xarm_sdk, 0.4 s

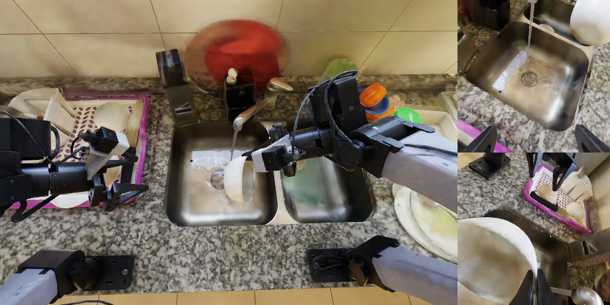R 223 -62 315, 1 88 -47, 84 25 48, 4. L 200 182 287, 27 -74 -61, -88 -45 16, 81. Camera 51 -11 710, 42 -2 -91, -3 -100 1
right.set_servo_cartesian([222.5, -62.5, 315.3, 134.2, -47.5, 143.5])
right.set_gripper_position(39)
left.set_servo_cartesian([199.5, 181.7, 286.9, 165.7, -50.7, -51.5])
left.set_gripper_position(752)

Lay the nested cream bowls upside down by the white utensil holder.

right.set_servo_cartesian([222.5, -18.5, 383.9, 109.0, -42.5, 170.6])
right.set_gripper_position(0)
left.set_servo_cartesian([192.2, 148.2, 319.5, 162.5, -66.4, -55.2])
left.set_gripper_position(839)
